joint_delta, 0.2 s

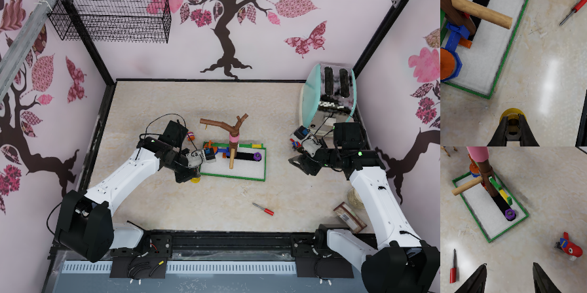R joints 1 62 50 -48 -31 -40, 258 -213 179, 43 51 -74, 76 -65 -1, 51. L joints -25 79 55 -49 24 47, 223 119 117, 7 -48 -88, -97 -24 6, 13. Camera -120 42 918, 49 0 -87, 0 -100 0

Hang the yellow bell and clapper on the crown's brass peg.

R500500500500500500501 L461507586449391335487
